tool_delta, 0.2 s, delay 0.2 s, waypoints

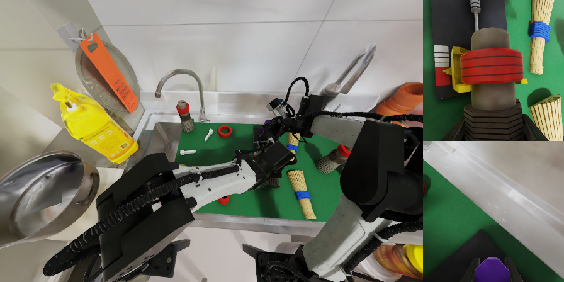R 242 495 419, -47 65 60, 79 0 61, 24. L 206 503 220, 50 75 43, 87 -45 -21, 49. Camera 556, -3 83 56, 100 3 0

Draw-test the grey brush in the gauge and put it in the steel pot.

R499502499499500501476 L500498505501493502457
